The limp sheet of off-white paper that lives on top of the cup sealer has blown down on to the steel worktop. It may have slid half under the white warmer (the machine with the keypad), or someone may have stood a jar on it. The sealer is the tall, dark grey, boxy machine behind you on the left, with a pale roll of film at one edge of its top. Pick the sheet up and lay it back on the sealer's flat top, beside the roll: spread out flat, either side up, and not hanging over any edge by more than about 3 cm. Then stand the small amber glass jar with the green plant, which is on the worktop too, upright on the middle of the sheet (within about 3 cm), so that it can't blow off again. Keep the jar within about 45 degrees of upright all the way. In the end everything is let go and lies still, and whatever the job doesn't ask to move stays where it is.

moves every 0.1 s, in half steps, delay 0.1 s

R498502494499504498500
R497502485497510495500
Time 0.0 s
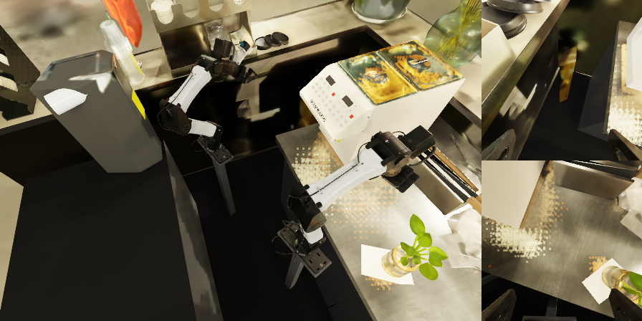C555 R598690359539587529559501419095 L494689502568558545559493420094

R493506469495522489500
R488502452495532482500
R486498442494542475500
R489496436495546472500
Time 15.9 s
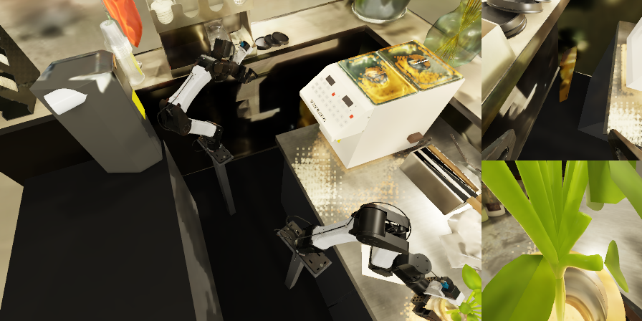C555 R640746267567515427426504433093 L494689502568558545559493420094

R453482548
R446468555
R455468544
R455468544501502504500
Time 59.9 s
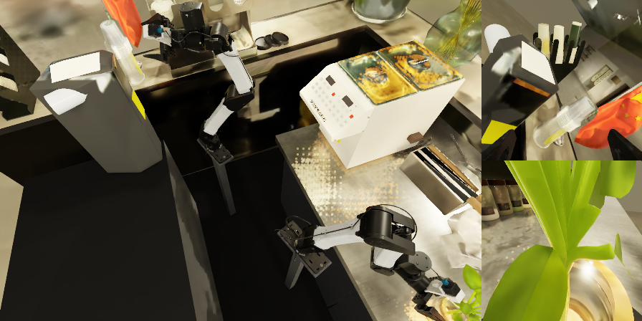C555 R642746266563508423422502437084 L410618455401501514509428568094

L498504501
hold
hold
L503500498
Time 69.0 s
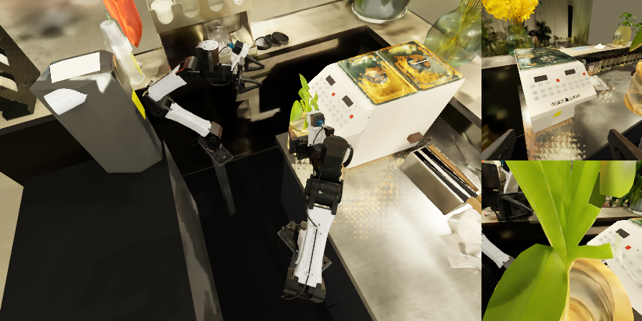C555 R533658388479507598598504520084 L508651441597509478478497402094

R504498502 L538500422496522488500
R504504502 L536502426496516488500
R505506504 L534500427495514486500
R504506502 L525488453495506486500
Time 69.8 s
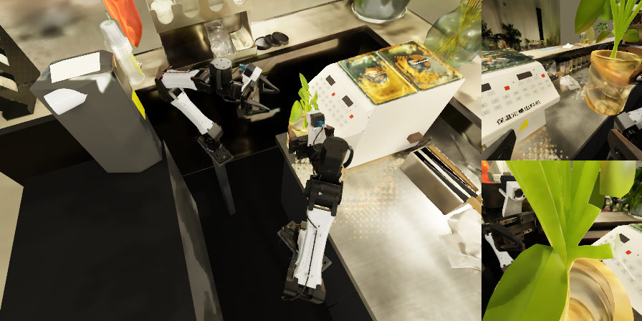C555 R532657388478505598598504521084 L515657415589507455455499411094

R502506503 L507500454493504490500
R502506503 L501494460491502491500
R502506503 L494492457491504491500
R501506502 L496490463491504491500
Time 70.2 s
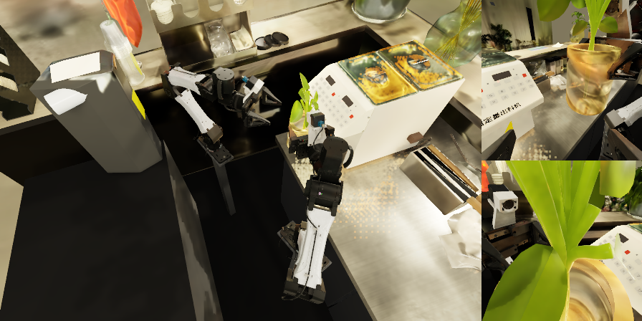C555 R533657388479505598598504521084 L515661406587507450450499413094

R501504502 L499492471493502493500
R501504502 L501494477493500493500
R501504502 L500492483494500495500
R500506503 L500492486494500495500
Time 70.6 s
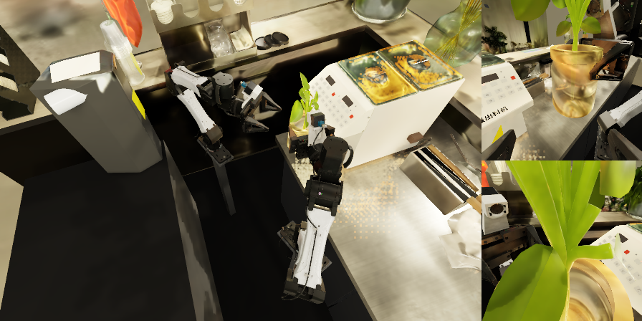C555 R533657388480505598598504520084 L514662401585506448448499414094

R500504503 L500494486494500495500
R500504503 L498494487494500495500
R501504502 L497492485494500495500
L499492491494500495500
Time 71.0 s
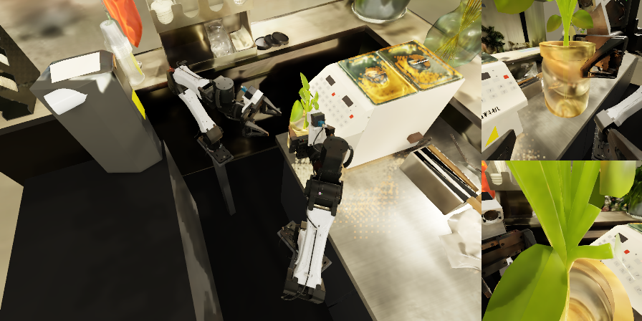C555 R533657388480506598598504520084 L514663398585506447447499415094

L501492494495500496500
L503490500495498496500
L502488499495498496500
L500488500495498496500
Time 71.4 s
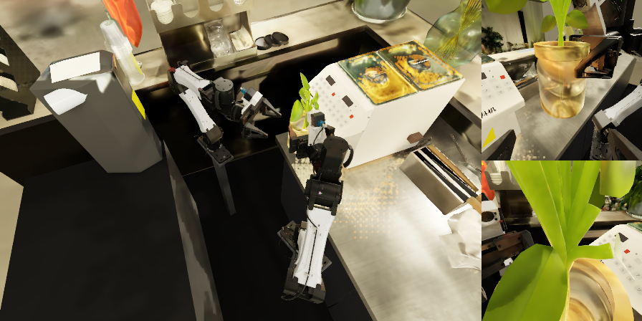C555 R533657388480506598598504520084 L514664397584505447447499415094

L503490500495498496500
L501490502
L501494502
hold
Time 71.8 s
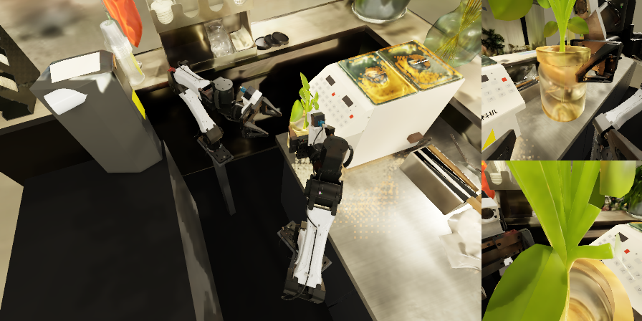C555 R533657388480506598598504520084 L514662397585503447447498415094

hold
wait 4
L505502494
L514502488
L530500476
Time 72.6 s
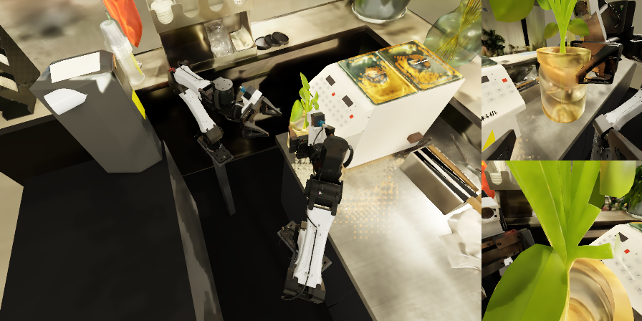C555 R533657388480506598598504520084 L515662397585503447447498415094

L543496467
L552486466
L556472468494502495500
L550460470491504494500
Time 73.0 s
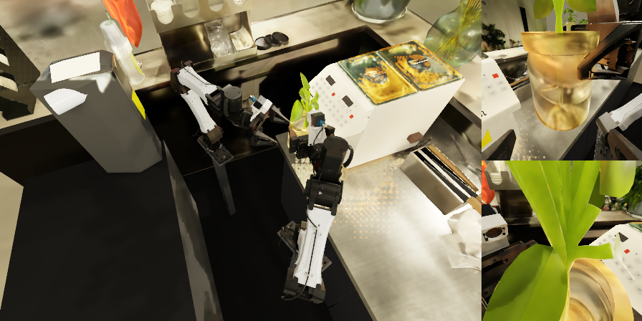C555 R533657388480506598598504520084 L523669391586509449449500414094

L543450474489504491500
L533454477490504492500
L528462480491504491500
L526466484493504493500
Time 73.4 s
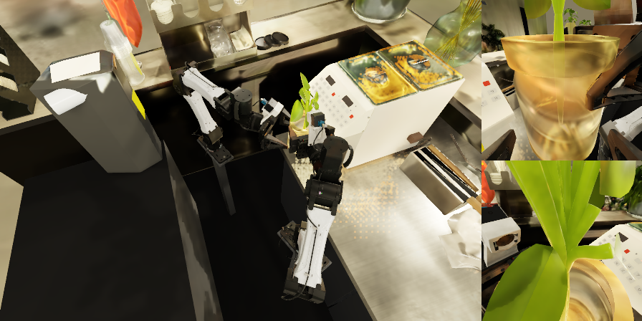C555 R533657388480506598598504520084 L530667387585507449448499414094

L522466487493502493500
L519466489494502495500
L517466490494502495500
L513466494494504495500
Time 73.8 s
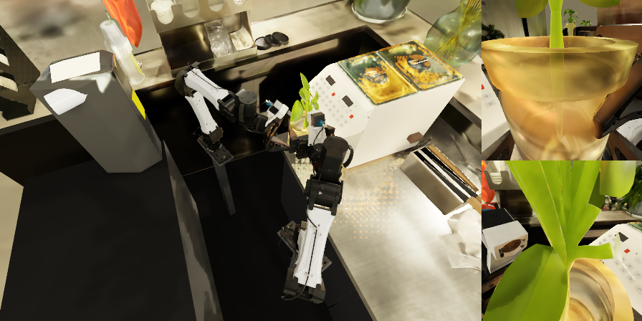C555 R533657388480506598598504520084 L533667385585507448448499414094

L514468492494502495500
L514470492494502495500
L514470492494502495500
L511472495494502495500
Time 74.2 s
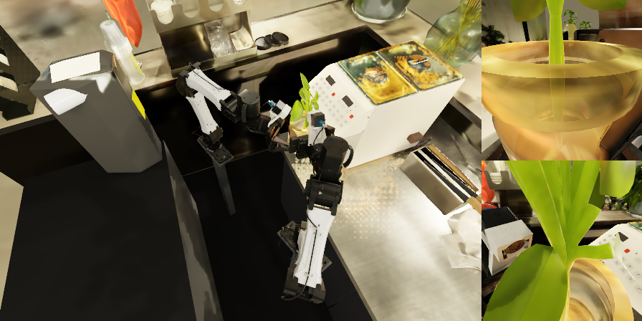C555 R533657388480506598598504520084 L535666384585506448448499414094

L506470498494502495500
L503468498494502495460
L502470499495502496460
L500470497495504496460
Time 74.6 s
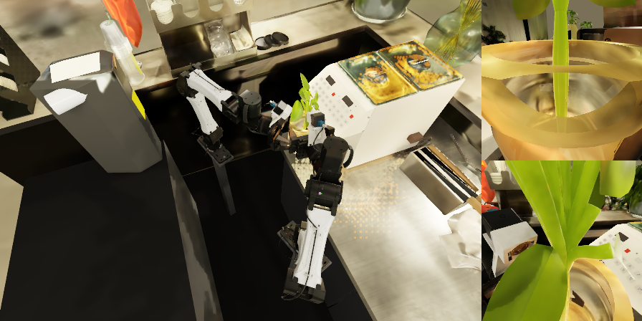C555 R533657388480506598598504520084 L536666384586506449449499414079

L500470497495504496460
L499472498494504495460
R498504504 L499474498494502495490
R498504504 L499476498494502495490
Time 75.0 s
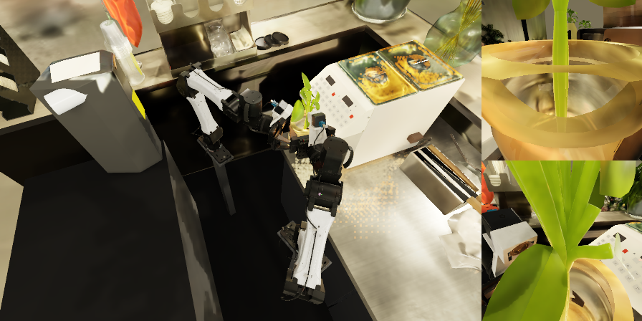C555 R533656388481505598598505519084 L536666384585507448448499415079

R500504503 L499476498494502495490
R500506503 L499476498494502495490
R498506504 L498478497494502495490
R497506502 L496478498494500495490
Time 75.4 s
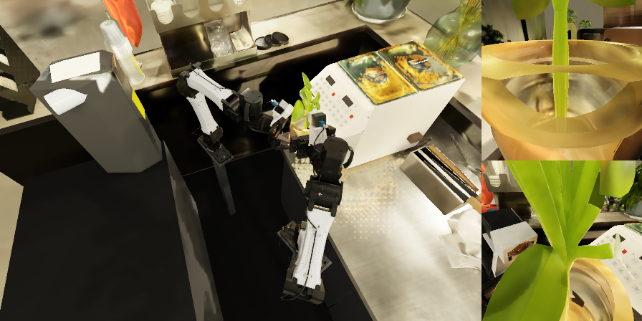C555 R533656388481505598598505519084 L536666384585507448448500415079

R497508502 L496480498494500495490
R497506502 L497480500494500495490
R497508502 L498480501494500495490
R497506502 L498480501494500495490
R497506502 L498482501494500495490
R497508502 L498482501494500495490
R498508501 L498482501494500495490
R498508501 L498482501494500495490
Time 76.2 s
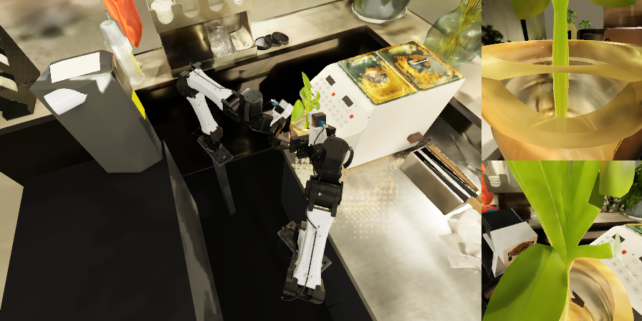C555 R533656388481504598598504519084 L536665384585507448448500415079

R498508501 L498482501494500495490
R498508501 L498482501494500495490
R498508501 L498484501495500496490
R498508501 L498484501495500496490
R498510501 L498486501495500496490
R498510501 L498486501495500496490
R498510501 L500486500495500496490
R498510501 L500486500495500496490
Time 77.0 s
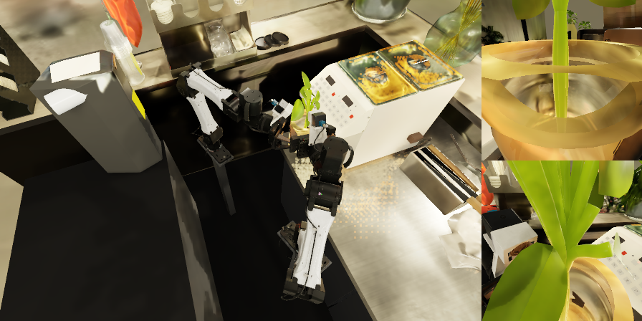C555 R533656388481504598598504519084 L536665384585506448448500415079

R498510501 L500486500495500496490
R498510501 L500486500495500496490
R498510501 L500486500495500496490
R498510501 L500486500495500496490
R498510501 L500486500495500496490
R498510501 L500486500495500496490
R498508501497500500514 L500486500495500496490
R498508501497500500511 L500486500495500496490
R498508501497500500510 L500486500495500496490
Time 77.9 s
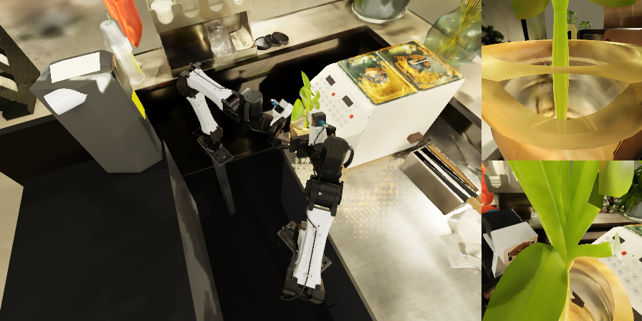C555 R533656389478505598598500522093 L536665384585505447447496415079

R506506498496506508500 L501490504
R508506497495508511500 L502492506504496495490
R508506497495508511500 L502492506504496495490
R512504489494506509500 L501492504504498495490
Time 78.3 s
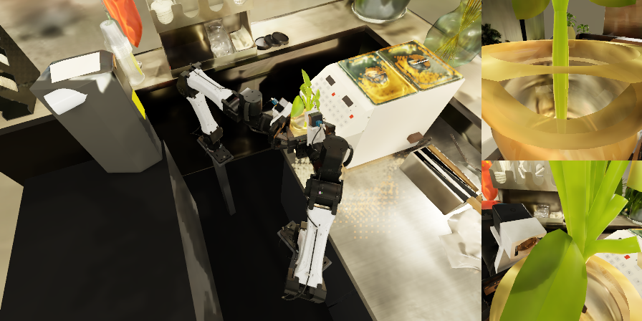C555 R532656389478505597598500522093 L536664383584505446447495416079

R515504480496506508500 L501492504504498495490
R513500464496504505500 L486490512
R509492450 L472488520
R500486448 L459484546500496497490
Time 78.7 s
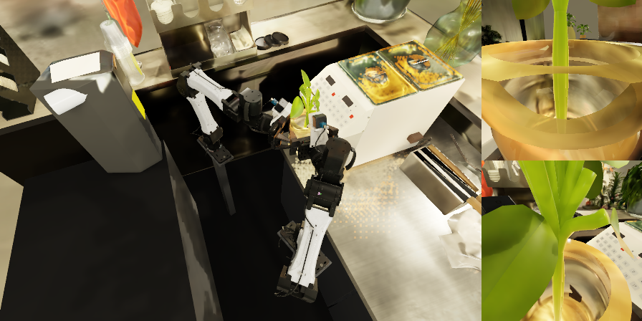C555 R535658386480508598598505520094 L536664384585505447447497415079

R495478452 L445476568500494497490
R492478464505498497500 L443478572
R492482474 L458486579504494502490
R485484479505496497500 L483510580510490508490
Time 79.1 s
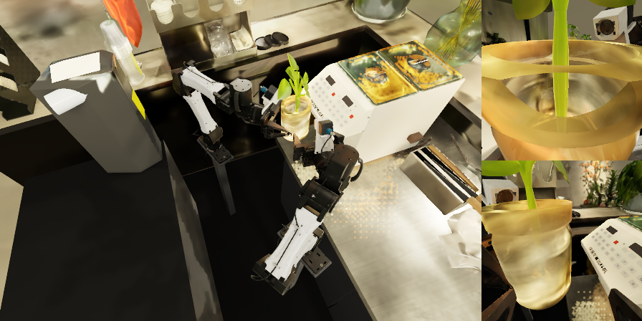C555 R537658381481508598598506518094 L528652393586494450449495414079

R485480479505496497500 L500536583516486516490
R487478482507498495500 L504552554518492519490
R488478484507498495500 L492542552515494518490
R489480488505498494500 L483526559513496515490
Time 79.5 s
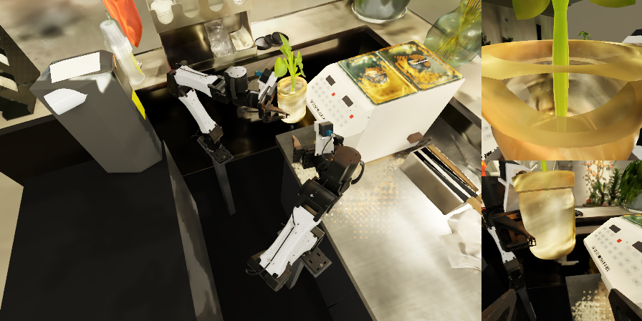C555 R536658380479508598598507520094 L529651405590497457457496410079

R492482489505500494500 L477510578512492514490
R491482491505502494500 L477502565507494510490
R494482492505502494500 L468496562506494508490
R497484492505504497500 L464504560506494508490
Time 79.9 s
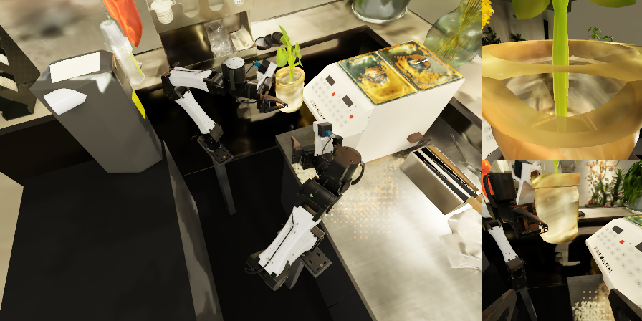C555 R535657379478507597598506521094 L527647417593497463463497407079

R501488494503504498500 L462512568508492514490
R500494497 L472522554508494514490
R503498500 L466522553508492514490
L461524552506494515490
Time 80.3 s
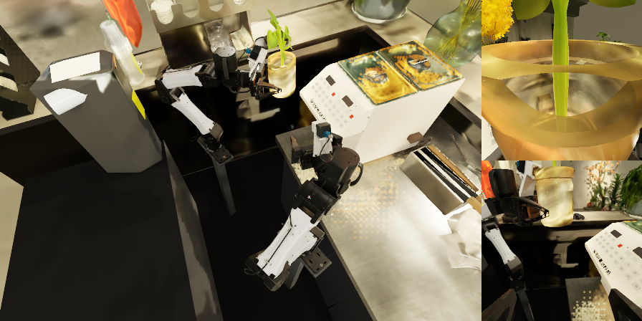C555 R534656379479506598598504521094 L522643428595495470470497405079

L455526561507490517490
L465528547507492517490
L463522545506490515490
L467522547504488517490
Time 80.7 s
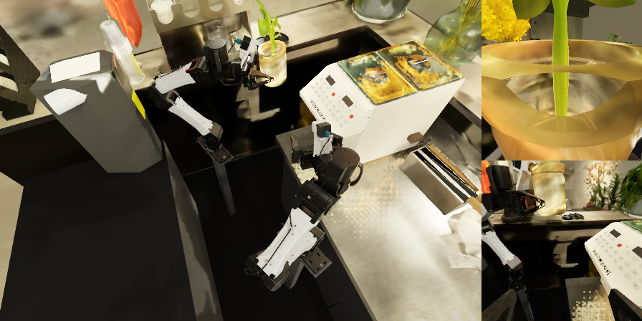C555 R535656379480506598598504520094 L515639438597495477477497403079

L467524560504482519490
L467522567504474519490
L464518567502472520490
L468518562502474520490
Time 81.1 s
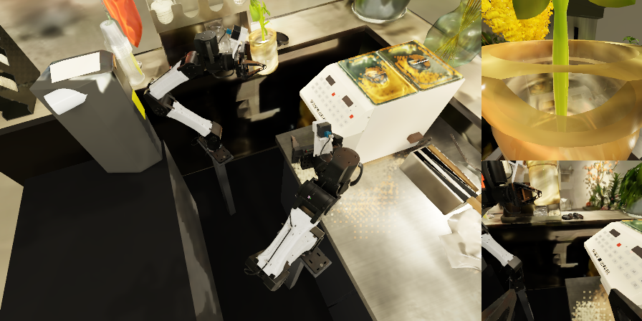C555 R535656379480506598598504520094 L508634449599494492491497400079

L466522563501470522490
L462526561499468523490
L464532550499472523490
L456530553496470522490
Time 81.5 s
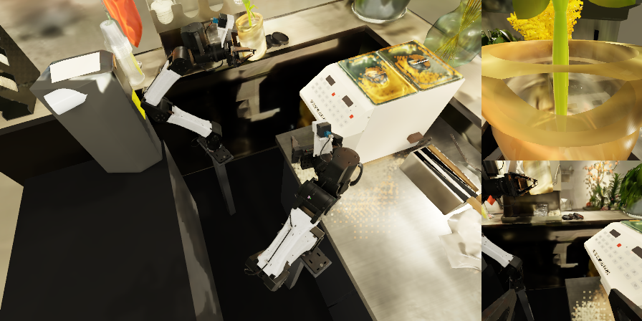C555 R535656379480506598598504520094 L498626459599492510510498401079

L456534553495466523490
L463542545493470525490
L460542533493472525490
L454544535490470524490
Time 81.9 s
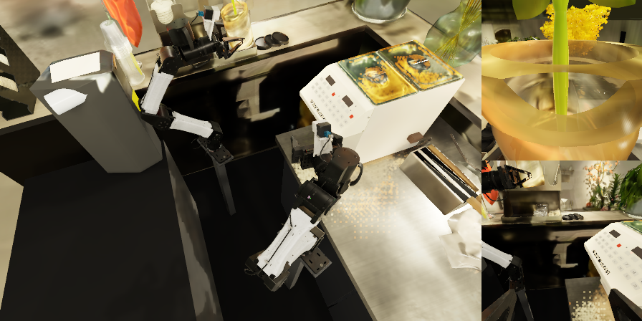C555 R535655379480506598598504520094 L487622466595490529529498404079

L460546533490472524490
L452546536489464522490
L444548539488456525490
L462554537488460525490
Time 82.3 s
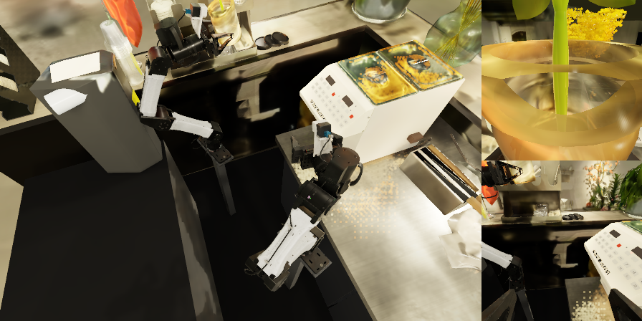C555 R535655379480506598598504520094 L476619470588490547547497412079

L472552530486466525490
L483556534483466524490
L485558548481458525490
L490556556480456524490
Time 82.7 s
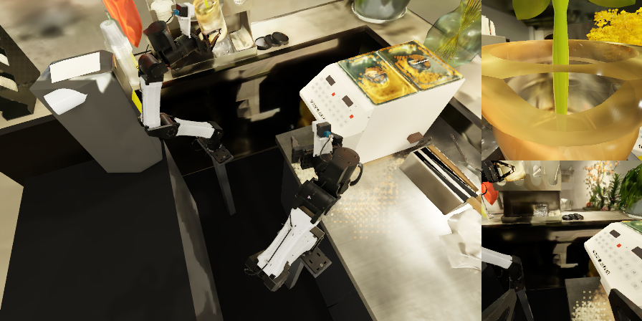C555 R535655379480506598598504520094 L464616471575488565566497425079

L493556563479454522490
L494556568476452522490
L491556570475452520490
L487552568473454517490
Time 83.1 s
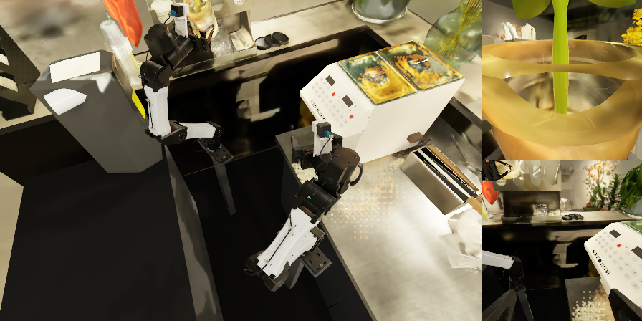C555 R535655379480506598598504520094 L457615474552488584585497447079

L483552563473456514490
L477550561472456512490
L472550557473456510490
L469550556471456508490
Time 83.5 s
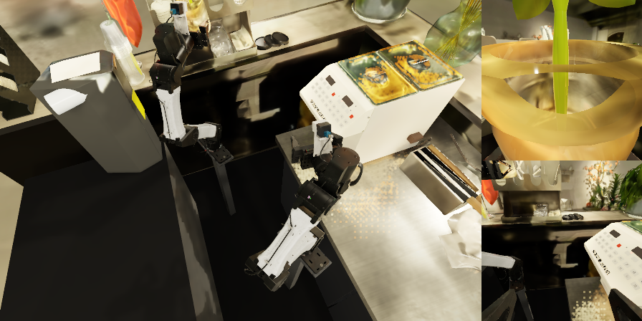C555 R535655379480506598598504520094 L451614476528489595596497472079

L465550554470454506490
L460550555469452505490
L458550552470456502490
L457552550470456499490
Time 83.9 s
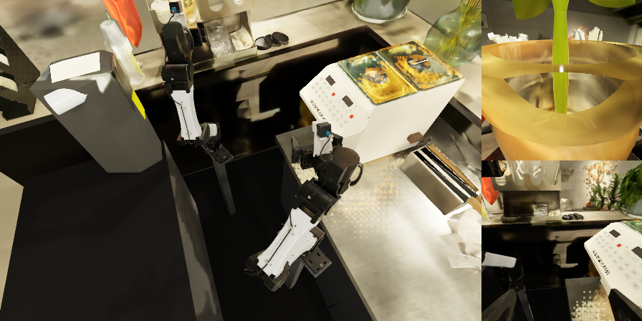C555 R535656379480506598598504520094 L443612475499488599600497501079

L452554546469456497490
L447552542469454495490
L446550538471456494490
L442550536471454491490
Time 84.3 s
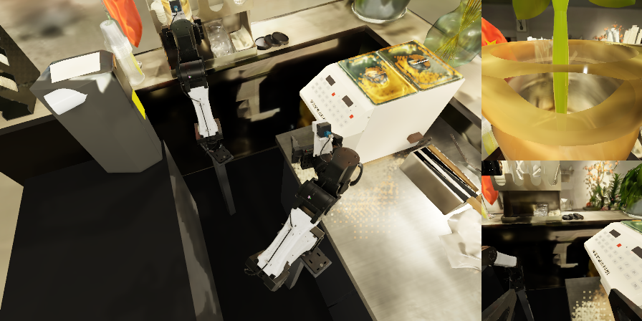C555 R535656379480506598598504520094 L437611473472488595596497528079

L438552534470454489490
L437550532471456486490
L433548530472456485490
L428550526473454482490
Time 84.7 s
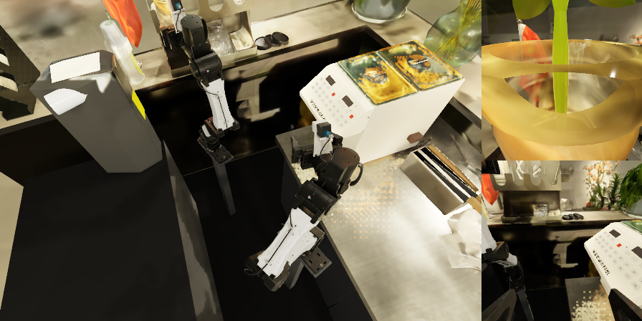C555 R535656379480506598598504520094 L431609470446487583584497554079

L427550522475456481490
L426550516477456477490
L425550509478456476490
L423548503481456477490
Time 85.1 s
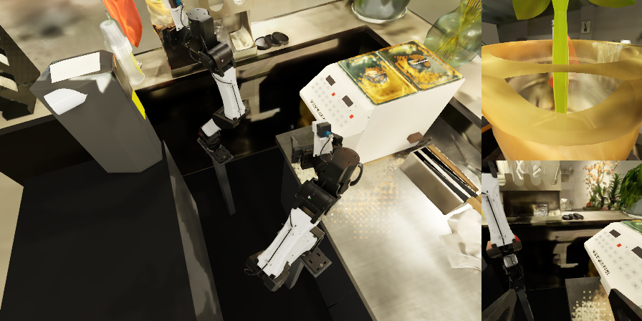C555 R535656379480506598598504520094 L426608465424488564565498576079

L424550497482456474490
L423550491483454473490
L411546492486454473490
L396546495488458472490
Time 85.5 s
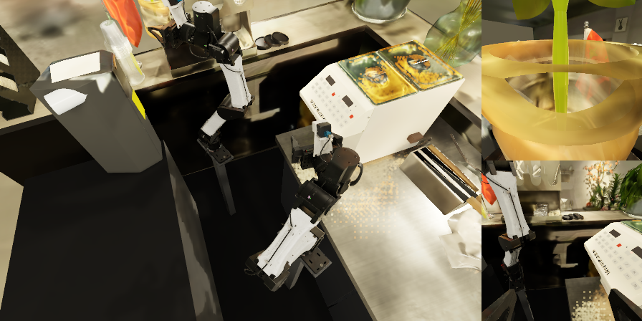C555 R535656379480506598598504520094 L422606460409488541541498591079

L376544504489470471490
L359540511492480471490
L351534514494484475490
L347532505494480477490
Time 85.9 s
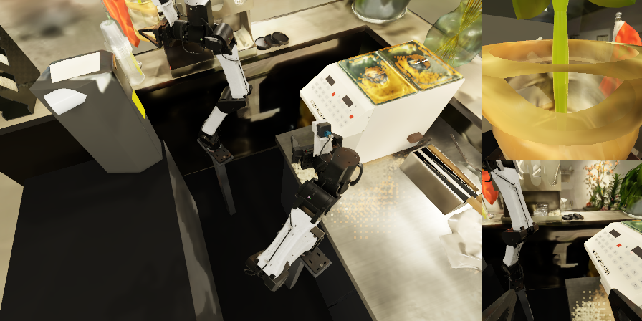C555 R535656379480506598598504520094 L410606459404493529529497596079

L353530493495478482490
L361528490497482485490
L395528503498494487490
L401528501499496488490
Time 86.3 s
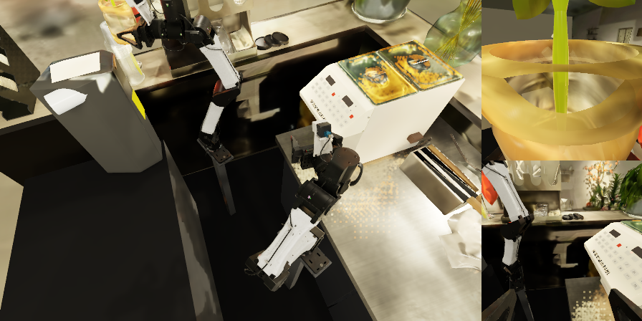C555 R535656379480506598598504520094 L393606456401497515515497599079

L399528488498490490490
L385532479499486488490
L403534480499488488490
L409538479499488488490
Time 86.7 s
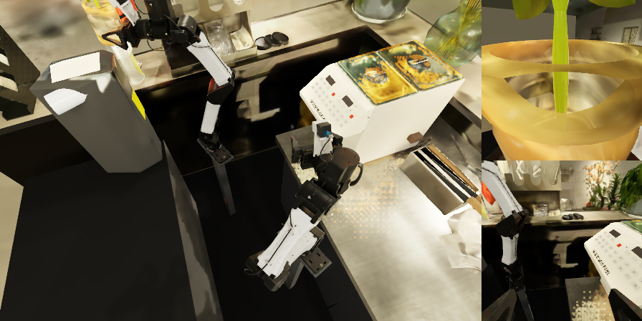C555 R535656379480506598598504520094 L381606454401497510510497599079

L412546476500490486490
L423540471499488488490
L430534474499490491490
L435536480500492490490
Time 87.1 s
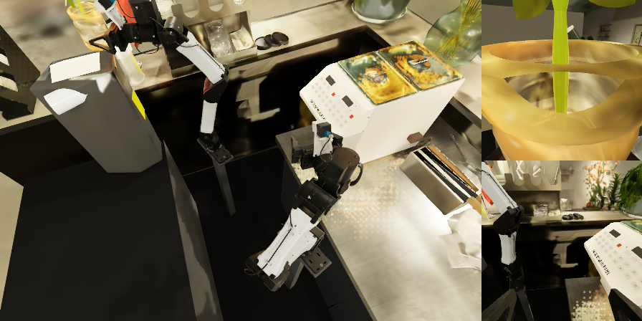C555 R535656379480506598598504520094 L373607451400498504504497600079

L441538485500494490490
L445542485499496488490
L450542484501494487490
L451544483501494487490
